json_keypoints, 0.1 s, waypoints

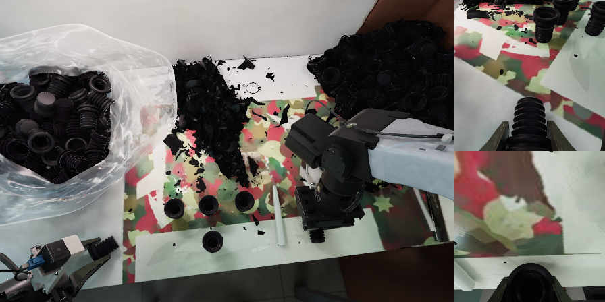R 200 -153 21, -33 1 -94, -2 -100 0, 36. L 187 257 21, 47 -73 -50, -84 -54 0, 35. Camera 148 48 541, 39 -7 -92, -9 -100 4
{"right": {"points": [239.4, -153.5, 134.6, 200.6, -124.6, 21.3, 199.6, -180.7, 21.2]}, "left": {"points": [130.7, 343.8, 80.7, 164.1, 241.6, 20.7, 210.6, 271.8, 20.7]}}

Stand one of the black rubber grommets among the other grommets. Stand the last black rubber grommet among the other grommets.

{"right": {"points": [239.1, -153.4, 134.8, 200.6, -132.7, 21.3, 199.9, -172.5, 21.3]}, "left": {"points": [131.1, 344.3, 80.3, 170.4, 245.9, 20.4, 204.1, 267.6, 20.3]}}
